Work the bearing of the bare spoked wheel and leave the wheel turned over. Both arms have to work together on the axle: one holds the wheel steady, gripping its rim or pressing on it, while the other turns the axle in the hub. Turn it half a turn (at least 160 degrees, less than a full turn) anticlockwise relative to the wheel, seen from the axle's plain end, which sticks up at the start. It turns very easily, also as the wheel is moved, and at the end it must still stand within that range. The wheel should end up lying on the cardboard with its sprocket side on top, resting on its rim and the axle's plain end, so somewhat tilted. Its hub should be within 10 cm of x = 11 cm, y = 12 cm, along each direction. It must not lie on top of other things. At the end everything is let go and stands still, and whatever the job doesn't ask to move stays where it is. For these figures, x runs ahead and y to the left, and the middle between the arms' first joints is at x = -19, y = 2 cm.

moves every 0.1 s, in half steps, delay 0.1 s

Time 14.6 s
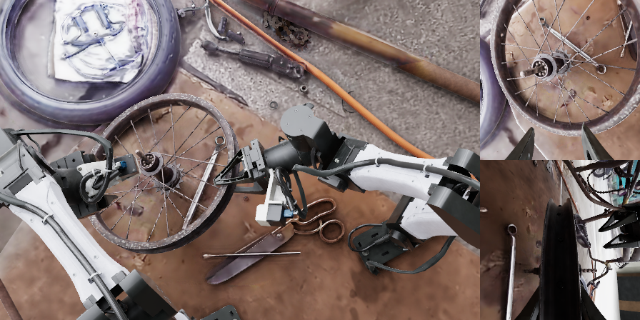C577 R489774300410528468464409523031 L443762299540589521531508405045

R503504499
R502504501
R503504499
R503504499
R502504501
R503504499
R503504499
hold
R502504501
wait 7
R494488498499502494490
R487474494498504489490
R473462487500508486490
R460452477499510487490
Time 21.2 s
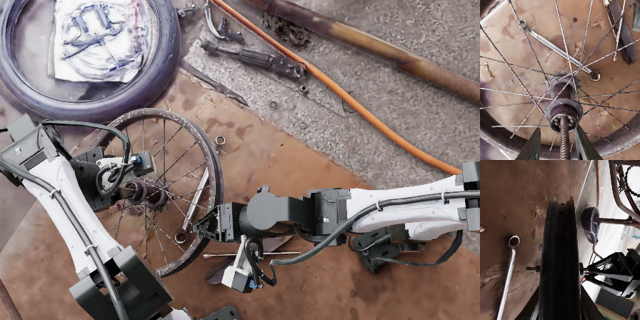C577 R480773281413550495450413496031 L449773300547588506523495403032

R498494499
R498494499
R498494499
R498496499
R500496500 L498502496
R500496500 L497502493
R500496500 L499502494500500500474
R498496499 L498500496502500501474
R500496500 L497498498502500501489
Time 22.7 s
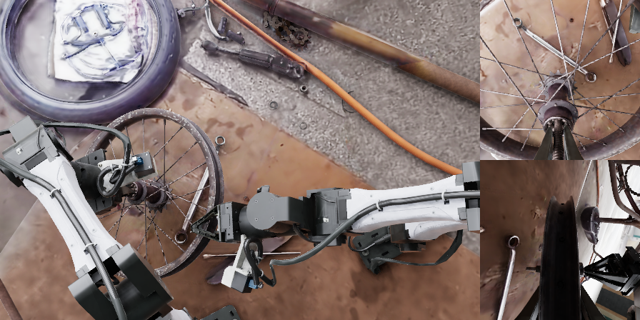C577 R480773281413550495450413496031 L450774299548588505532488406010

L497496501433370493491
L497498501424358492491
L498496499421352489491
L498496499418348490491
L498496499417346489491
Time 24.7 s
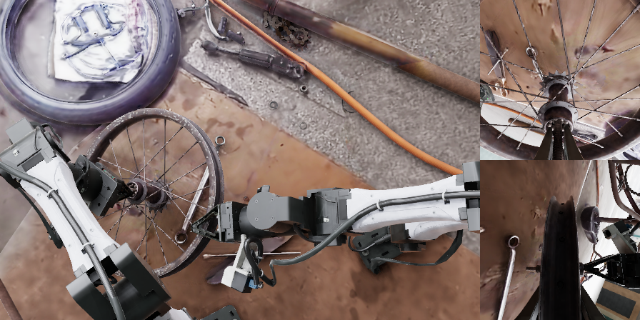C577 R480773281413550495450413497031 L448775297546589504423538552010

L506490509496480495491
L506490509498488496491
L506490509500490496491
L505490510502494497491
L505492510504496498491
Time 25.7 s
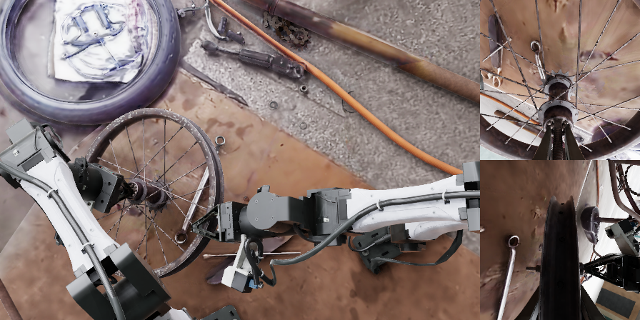C577 R480773281414550495450413494031 L449774299548588507419541543018

L497498491499504502509
L493500486498504503507
L493502486497504505500
L491502485497504505500
L491502485496504507500
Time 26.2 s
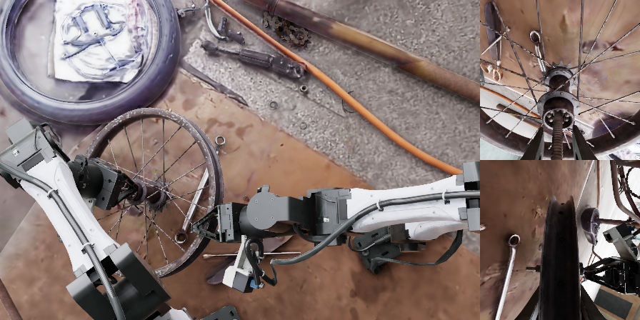C577 R480773281414550495450414494031 L449774300549587508420541543026

L491502485520546510500
L493502486542588513500
L494500487561620516500
L497500491571636515500
L497500491552602512480
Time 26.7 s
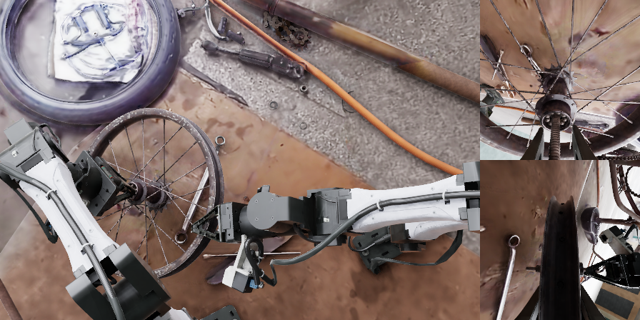C577 R480773281414550495450413495031 L449774299549587508448522583026

L495500492531564508480
L495500492515532507491
L494502498508518505500
L495502497504510505500
L494502498501506506500
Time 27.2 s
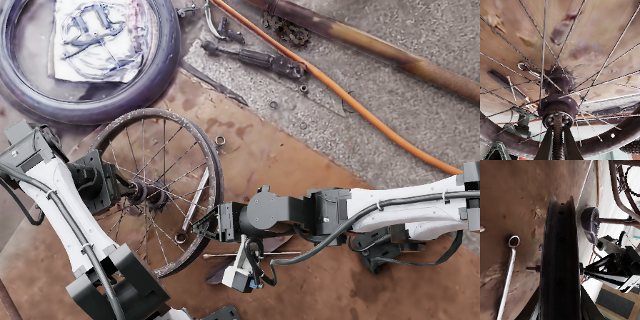C577 R480773281413550495450413496031 L449774298549587507471509595010

L494502498477462502491
L494500498454418497491
L497500498435382494491
L496500500426364493491
L496500500444396495491
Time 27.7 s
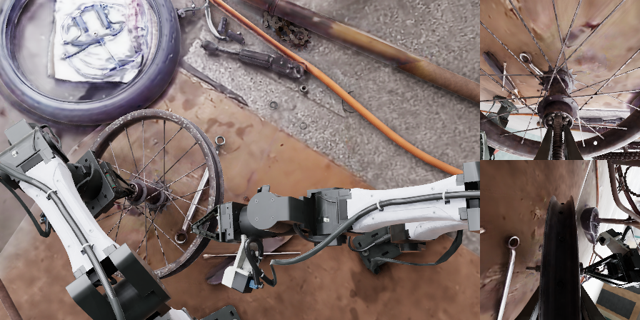C577 R480773281413550494450413497031 L449774298549587507437530572010

L497500498463432498491
L497500498479462499491
L499500497488478500491
L499500497493486500491
L499500497494488501491
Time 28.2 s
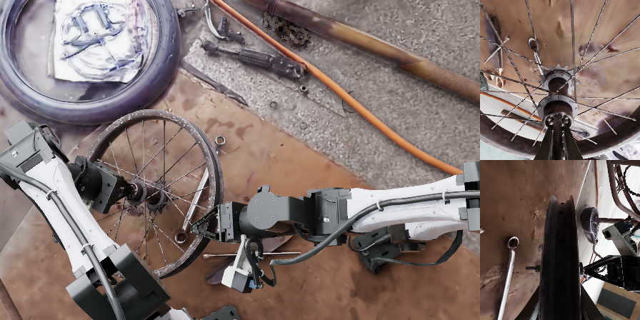C577 R480773281413549494451413497031 L449774298548587507422540548010

L499500497494492501491
hold
hold
hold
hold
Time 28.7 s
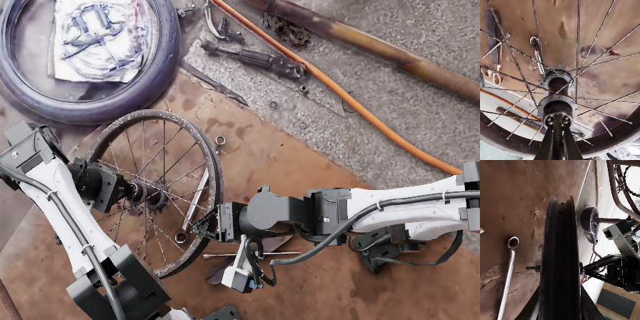C577 R480773281413549494451413497031 L449774298548587507420541544010

L499500497500502500535
L499500497500502500535
L500500500500502500524
hold
hold
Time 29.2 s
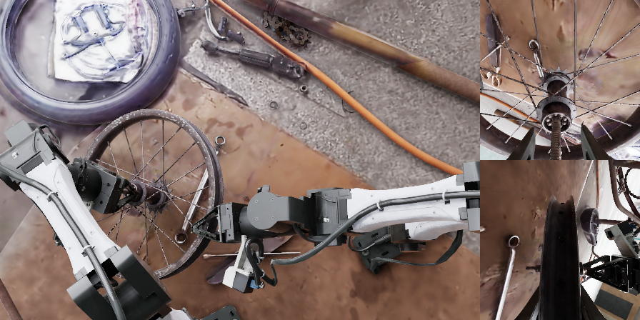C577 R480773281413550494450413494031 L448774298546588506419539544043

hold
L492482502507498500500
L482466502514492504500
L467442500520488513500
L457422501527486520500
L460424500526488519500
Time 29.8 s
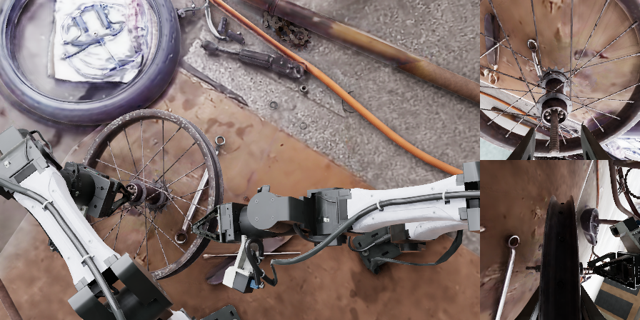C577 R480773281413550494451413494031 L444768296541590514415532541043

L462426492524490522500
L463428488520490527500
L469438489517494525500
R496492500496502500490 L469432482515494531500
R493484500492506497490 L468430477512494536500
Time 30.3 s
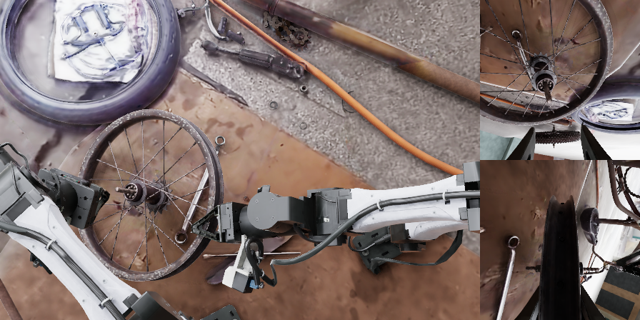C577 R480773281413550494451413496031 L437755294525592529408513538043

R491484499492506497490 L473444480509496530500
R476458501481512492490 L475436476509494534500
R463434502470520490490 L475432472507494538500
R446408506463528490490 L476420463508492546500
R433392511458534494490 L478412457509492549500
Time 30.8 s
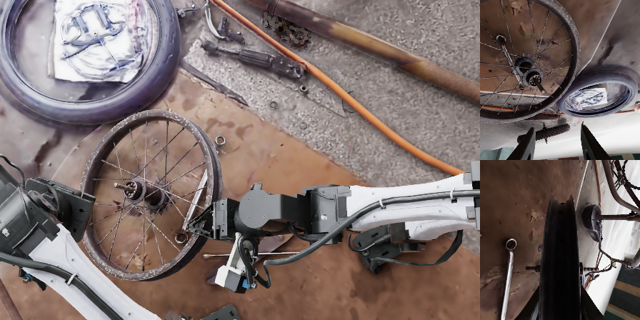C577 R477766281417556494444418511031 L433742288502593536407489534043

R429378521459536497490 L481410452509490549500
R429366528460538500490 L484414451506490549500
R442358538460540503490 L488416449504488548500
R450348548460542507490 L490414446506488549500
R462348559462544511490 L493428455504490541500
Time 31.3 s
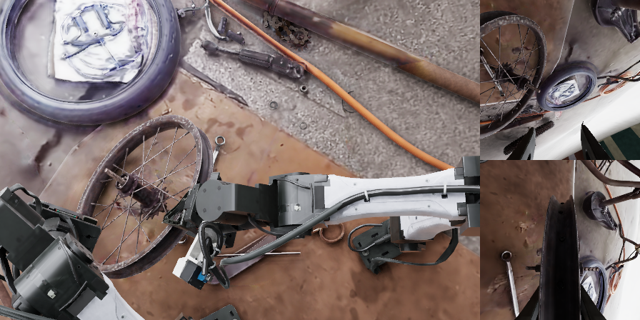C577 R470751282427568495437435543031 L433724278471586542413458526043

R469346563467542514490 L496444466503492533500
R473366552477532521490 L493464481500494522500
R480370556477534521490 L490482493497496512500
R489376562475536517490 L492490502498500506500
R498388565470540514490 L494492506
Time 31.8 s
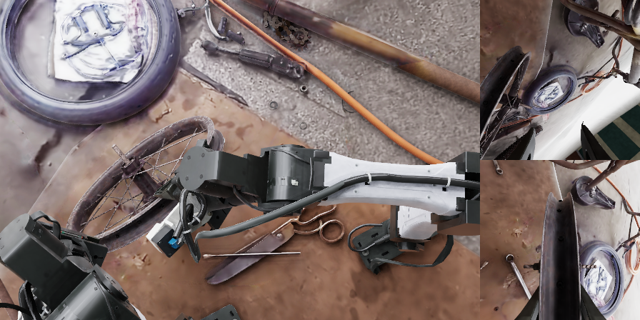C577 R469736290429571497446449567031 L432717272457580541418446520043

R501398568467542514490 L496494507
R505406565466544516490 L496494507
R510412561466544516490 L496494507
R512418555465542518490 L496496507
R514424552465542518490 L496498507
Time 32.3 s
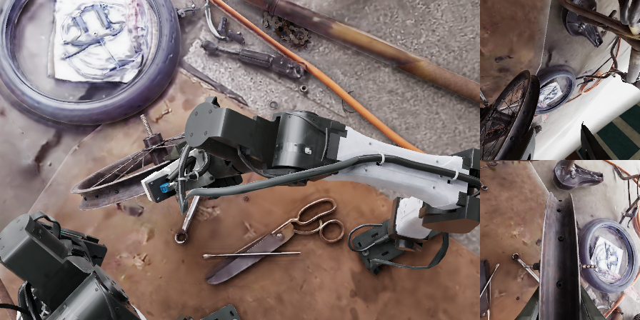C577 R474727301431573502467466588031 L432716272457580542419445520043

R513432549462542518490 L498500503
R516438546462542518490
R516442541461542520490
R519442536463542521490
R523440531461544523490
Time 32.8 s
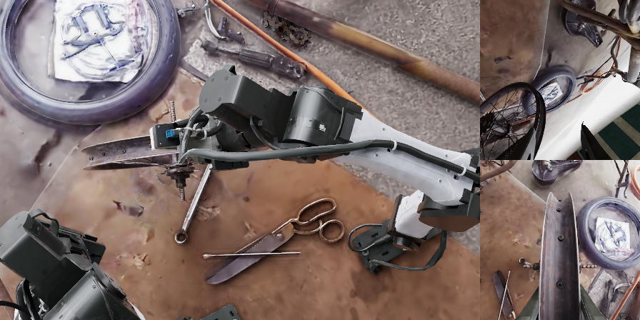C577 R478725309432573506494486599031 L432717273457580542419445521043

R529440526460544524490
R534442522461544527490
R540444516460542529490
R540452512459542530490
R536458511458542532490
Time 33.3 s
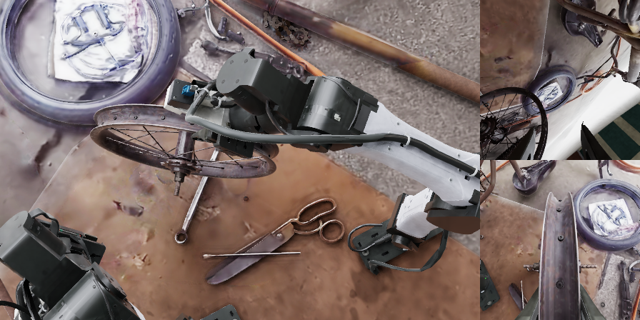C577 R483724315430571511521505598031 L432717273457580542419445521043

R535468508456542531490
R534472506456542531490
R536478504455540533490
R535478501454540534490
R535480501454540537490
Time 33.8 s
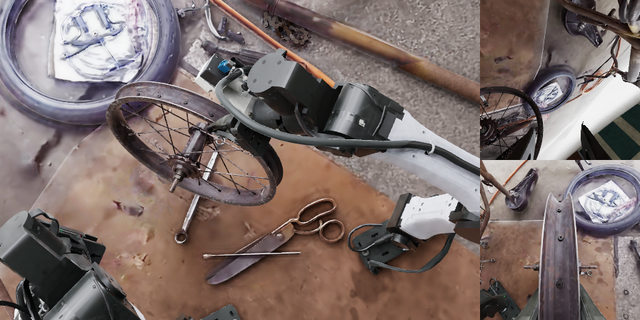C577 R490728318427567517544527585031 L432717273457580542419445521043

R534482498454540537490
R534488496455540540490
R534492496454540542490
R535498497454540542490
R536502500454540542490
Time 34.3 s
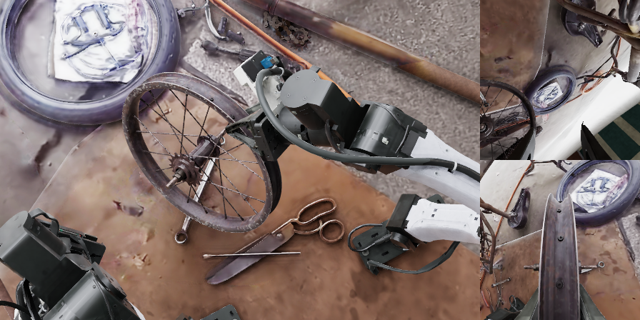C577 R497735317423560522557550565031 L432717273457580542419445521043

R536508500453540543490
R533512500455540544490
R532520499453538546490
R529526500455538547490
R519506503462530540490
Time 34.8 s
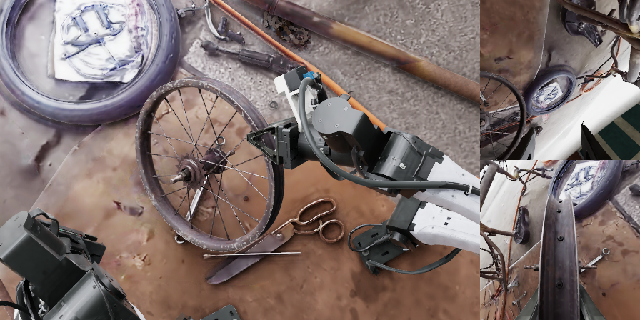C577 R505749316419551529559570541031 L432717273457580542419445521043

R515508503463528538490
R512510503466528542490
R512504503467526543490
R511500502469524540490
R504498500471522538490
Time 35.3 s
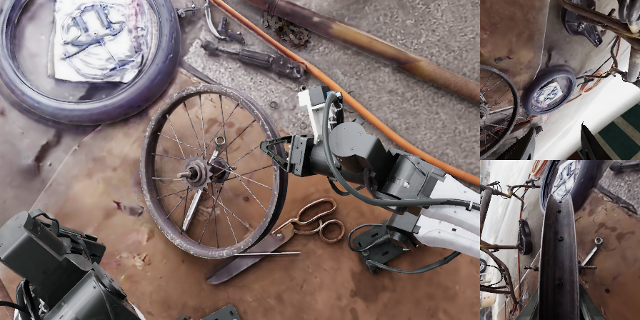C577 R510762316418546534555581522031 L432716273457580542419445521043

R501494503477516532490
R497490505481514529490
R492488505488508523490
R494490506489506521490
R494494506491506518490
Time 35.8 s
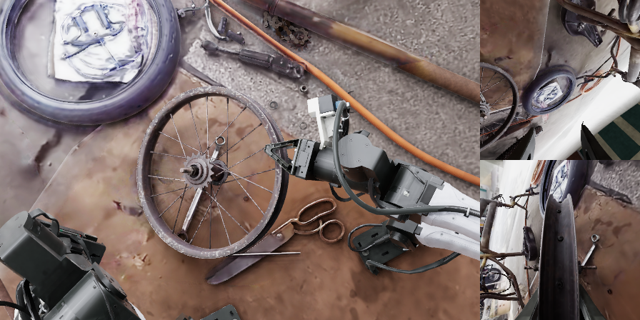C577 R511767316417542536549586514031 L432716273457580542419445521043

R495500504490504515490
R497506505490504512490
R498510506490504512490
R498506503491504511490
R500510504490502508490
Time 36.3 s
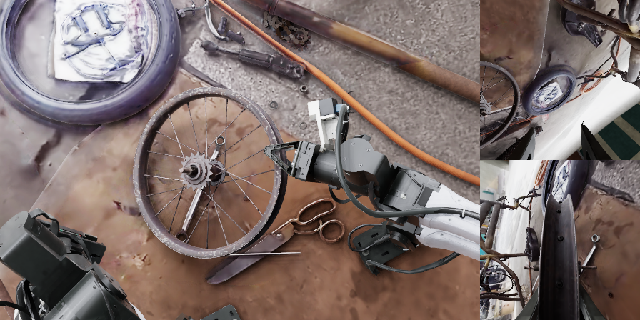C577 R511770316415538537545588514031 L432716273457580542419445521043

R500512504491502506490
R500516504490502505490
R501518506491502503490
R502522504491502503490
R504526505492502502490
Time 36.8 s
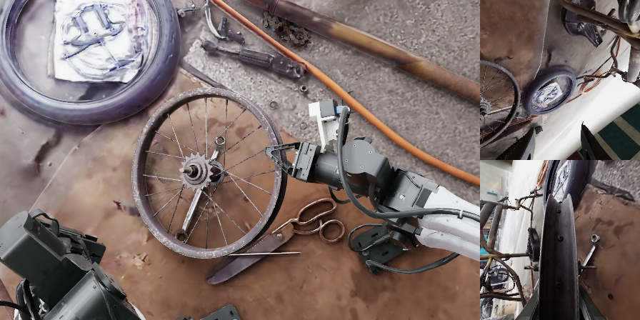C577 R511772316414536537543589514031 L432716273457580542419445521043

R504524505490502501490
R504520505491502499490
R502518504491502499490
R502518504491502499490
R502518504491502499490
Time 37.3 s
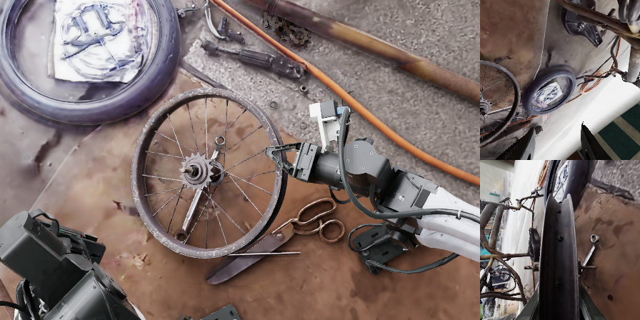C577 R512773316414535537542590513031 L432716273457580542419445521043

R502518504492502497490
R501516503492502497490
R501510503494502498490
R501506503
R500506500
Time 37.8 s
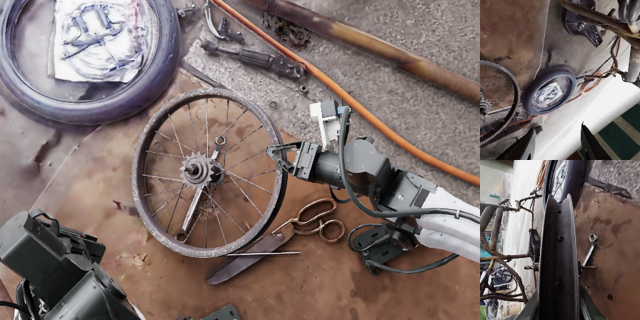C577 R512774316414535536541591510031 L432716273457580542419445521043

R500504500
hold
hold
R500502500501500498540
R500502500501500498540
R502504501501500498537
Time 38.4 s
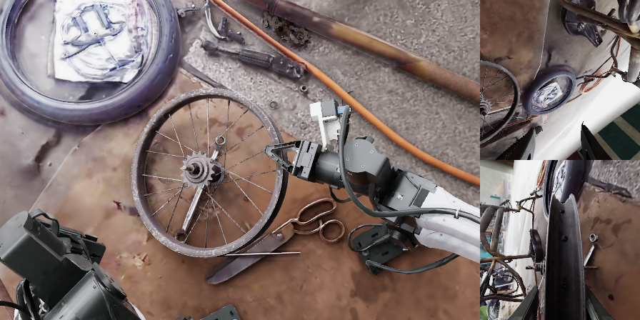C577 R511772317413533537539592511069 L432716273457580542419445521043

R506514499497500493509
R504514498497500493500
R504512498499500494500
R503506499
R502506501
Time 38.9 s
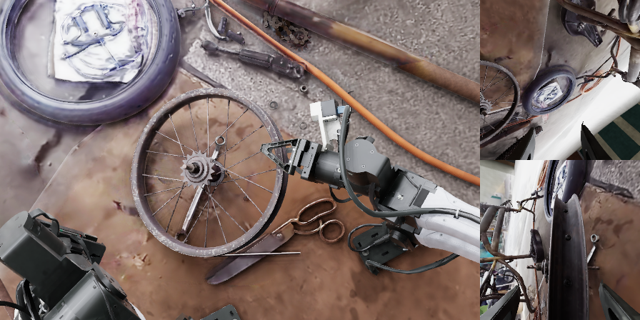C577 R512773317413535536540591510077 L432716273457580542419445521043

R509500497
R516496494
R533478486
R548462481
R550436482505500508500
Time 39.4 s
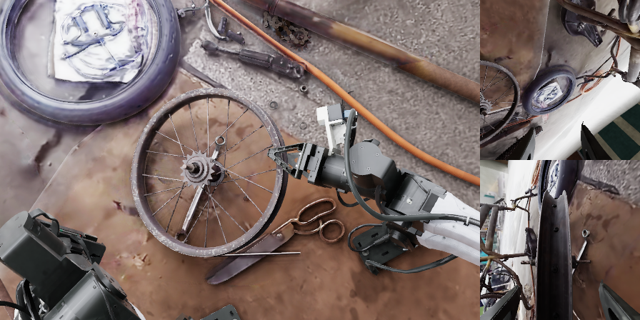C577 R518775314416540536545589507077 L432716273457580542419445521043

R541414484507498512500
R530408486505496510500
R520406487505496508500
R508432491505496508500
R502460494504496505500
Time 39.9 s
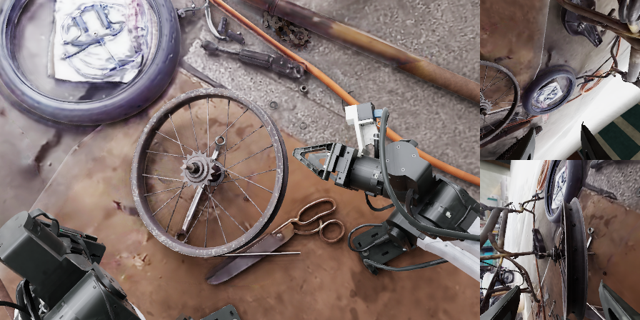C577 R525759311414536537541591509077 L432716273457580542419445521043

R499490497
R501492498
R500490500
R500490500
R500492500
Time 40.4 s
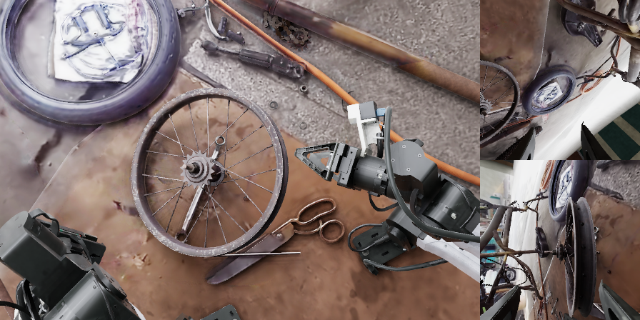C577 R525758311414535536541591509077 L432716273457580542419445521043

R500496500
hold
hold
hold
hold
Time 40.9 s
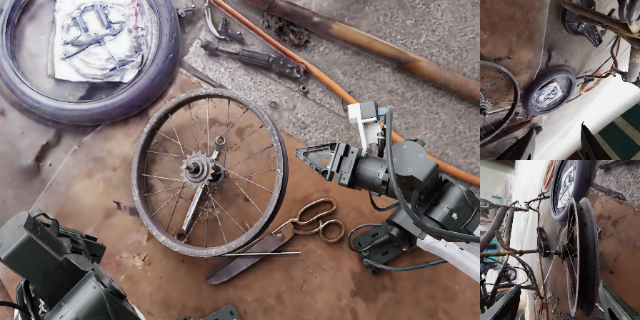C577 R525757311414535536541591509077 L432716273457580542419445521043

hold
hold
hold
hold
hold
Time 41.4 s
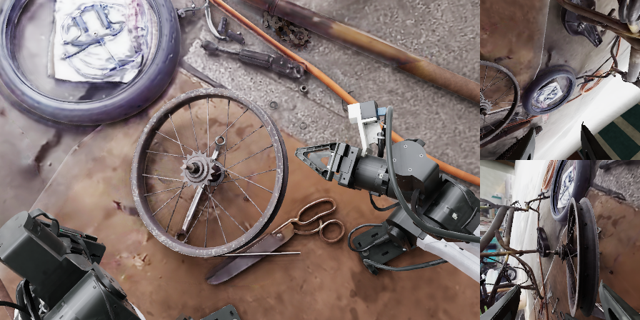C577 R525757311414535536541591509077 L432716273457580542419445521043

hold
hold
hold
hold
hold
